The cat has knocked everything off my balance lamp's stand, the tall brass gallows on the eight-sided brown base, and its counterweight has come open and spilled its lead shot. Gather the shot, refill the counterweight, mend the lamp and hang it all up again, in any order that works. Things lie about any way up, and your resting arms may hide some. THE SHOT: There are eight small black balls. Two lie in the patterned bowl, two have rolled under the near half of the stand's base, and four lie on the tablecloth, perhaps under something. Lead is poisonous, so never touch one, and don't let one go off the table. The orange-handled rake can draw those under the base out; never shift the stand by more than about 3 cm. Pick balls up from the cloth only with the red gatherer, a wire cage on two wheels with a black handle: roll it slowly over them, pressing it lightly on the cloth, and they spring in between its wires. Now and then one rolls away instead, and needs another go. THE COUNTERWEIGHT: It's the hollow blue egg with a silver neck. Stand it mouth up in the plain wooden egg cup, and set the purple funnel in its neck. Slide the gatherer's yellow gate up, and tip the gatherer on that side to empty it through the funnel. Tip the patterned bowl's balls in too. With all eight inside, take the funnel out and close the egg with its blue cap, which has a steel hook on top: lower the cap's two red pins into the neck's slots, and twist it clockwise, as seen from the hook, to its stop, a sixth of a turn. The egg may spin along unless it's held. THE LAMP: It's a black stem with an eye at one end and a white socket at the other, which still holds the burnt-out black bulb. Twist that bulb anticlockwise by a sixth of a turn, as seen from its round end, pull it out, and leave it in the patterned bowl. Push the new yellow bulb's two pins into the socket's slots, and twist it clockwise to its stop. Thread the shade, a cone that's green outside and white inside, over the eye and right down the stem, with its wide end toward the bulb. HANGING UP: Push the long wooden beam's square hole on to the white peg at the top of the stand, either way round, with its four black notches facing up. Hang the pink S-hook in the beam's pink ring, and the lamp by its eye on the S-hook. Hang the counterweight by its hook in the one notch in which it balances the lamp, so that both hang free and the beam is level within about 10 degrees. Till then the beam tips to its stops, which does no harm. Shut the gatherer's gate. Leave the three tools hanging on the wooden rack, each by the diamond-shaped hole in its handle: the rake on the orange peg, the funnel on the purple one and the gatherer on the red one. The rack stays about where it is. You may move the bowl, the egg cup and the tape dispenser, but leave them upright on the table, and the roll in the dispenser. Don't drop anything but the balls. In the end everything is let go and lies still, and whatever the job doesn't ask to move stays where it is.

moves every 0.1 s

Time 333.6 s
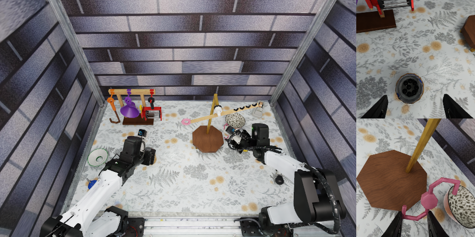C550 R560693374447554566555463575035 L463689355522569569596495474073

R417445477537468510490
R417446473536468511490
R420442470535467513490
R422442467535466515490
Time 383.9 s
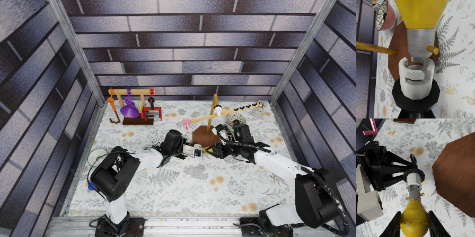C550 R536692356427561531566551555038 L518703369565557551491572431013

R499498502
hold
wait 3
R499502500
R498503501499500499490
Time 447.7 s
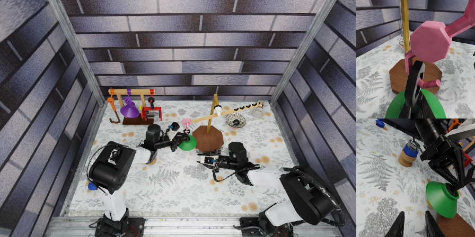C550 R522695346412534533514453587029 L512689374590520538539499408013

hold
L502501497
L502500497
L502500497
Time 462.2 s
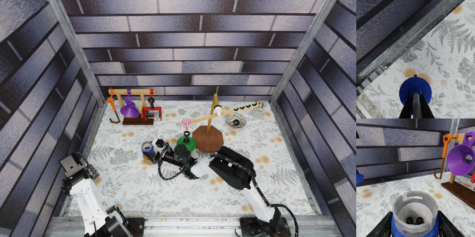C550 R460689359408501539539499592059 L396694326462584539572501569012

R495428508502493497490 L543468509493527496490
R498432507502492496490 L551463512493532496490
R510443505503491495490 L560462510495533497490
R518450500504490495490 L564463506495533497490
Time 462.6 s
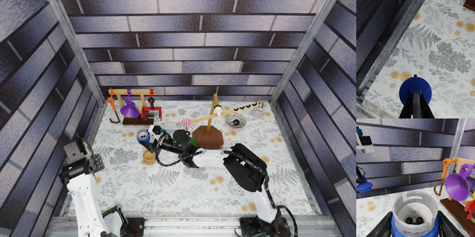C550 R459669362405500533533496594059 L410678334474583549590503543012

R528472492505489495490 L567470500495531497490
R535489486505488495490 L565473495495528498490
R544514476505487496490 L565477490496527498490
R548531470506486496490 L564478486497527499490
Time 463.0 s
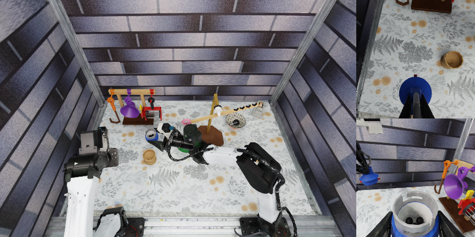C550 R470670360403504524523492597059 L433666336494582556600503506012

R548537463507486497490 L561482483499526499490
R546532458508487500490 L558484483500525499490
R544522452509487502490 L558488483501526498490
R542516449510487503490 L559489485502527498490
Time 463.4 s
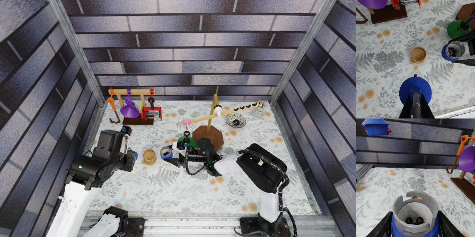C550 R486689347402512513512492599059 L455658332517580558596502470012

R534509450509487503490 L562498486503529499490
R526507452508488503490 L563505488504530500490
R510499461506488502490 L558510492506527500490
R498493468504489501490 L552516497506524501490
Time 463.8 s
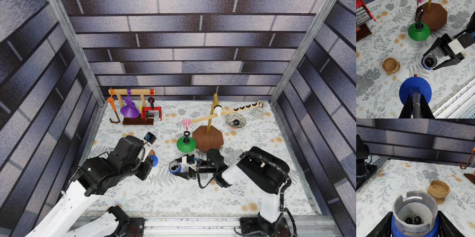C550 R493696335401513504502489599059 L475657326538576552579502439012

R483482478504490501490 L539521503505517501490
R474476482503490500490 L529522506505513501490
R473473490502492500490 L516524506503507501490
R478474494502494500490 L509525504501504502490
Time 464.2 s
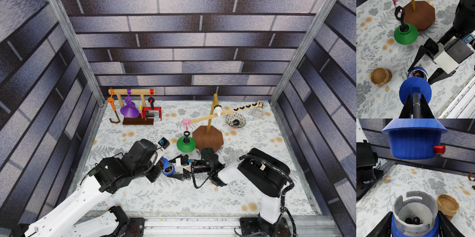C550 R486690331401510496494484599059 L483664327542576549571505430012

R489485495500497499490 L505518502
R496493494499498498490 L503511501
R499497495499498498490 L502507500
R500495496 L501507500
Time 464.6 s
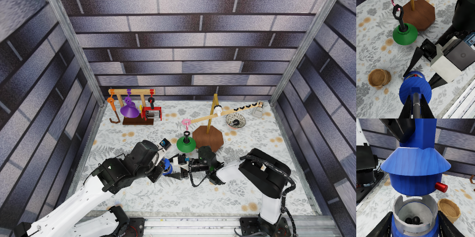C550 R484689331401511494493484599059 L484666327543575550571506430012

R500494496 L501508499
R500493496 L501508499
R499493496 L500507499
R499494497 L500504499
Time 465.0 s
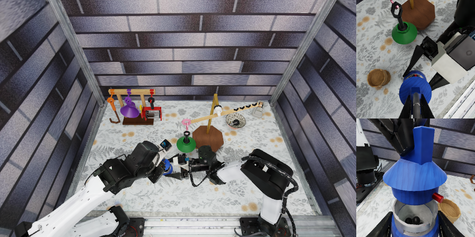C550 R484687330401511494492484598059 L484668327543576549570506429012

R499497498 L500502499
hold
hold
hold
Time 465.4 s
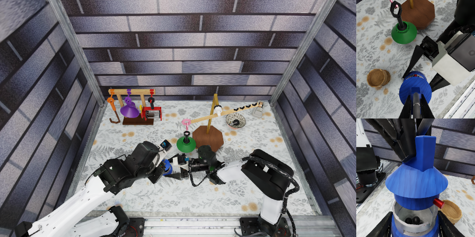C550 R484687330401512493491485598059 L484668327543576549570506429012

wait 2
L500503500500502499490
L501505501
L500506501500503499490
L500504502500503499490
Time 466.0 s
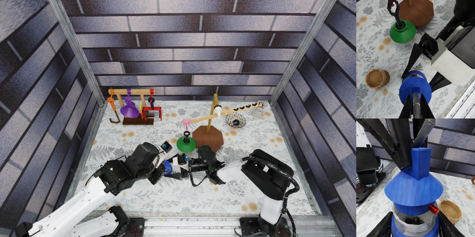C550 R484687330401512493491485598059 L484670327543576548569507427012

L500503502
L501502501
L501502501
L500502501
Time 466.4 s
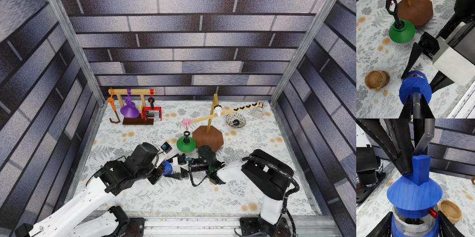C550 R484687330401512493491485598059 L484671327544576548567507426012

hold
hold
hold
hold
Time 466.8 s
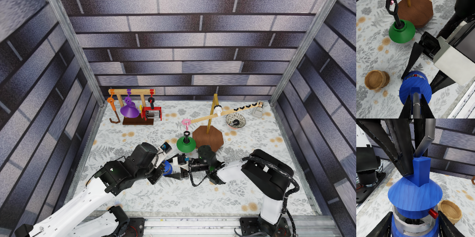C550 R484687330401512493491485598059 L484671327545576548567507426012

hold
hold
hold
hold
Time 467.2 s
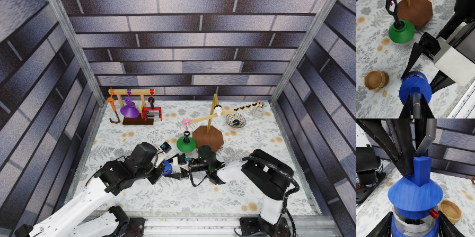C550 R484687330401512493491485598059 L484671327545576547567506426012

hold
L499500500500500501490
hold
hold
L499500500499499501490
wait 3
L499498500
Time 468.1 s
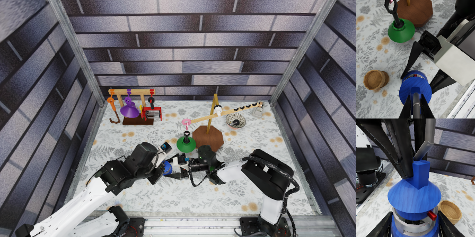C550 R484687330401511493491484598059 L484672327544576547567506426012

L499497500
L500497500
L500497500
hold
